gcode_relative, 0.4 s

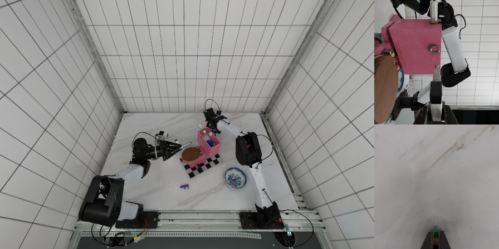R 554 -133 38, 51 -20 -83, -39 -92 -1, 8. L 281 101 229, 23 -97 0, 1 0 100, 18. Camera -119 57 882, 64 1 -76, 0 -100 0

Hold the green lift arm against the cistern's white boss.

T1 G91 G1 X-14.4 Y-4.2 Z44.1 A-0.7 B0.7 C2.9 S0.0
T2 G91 G1 X12.1 Y-23.6 Z-5.2 A0.1 B0.2 C0.1 S0.0
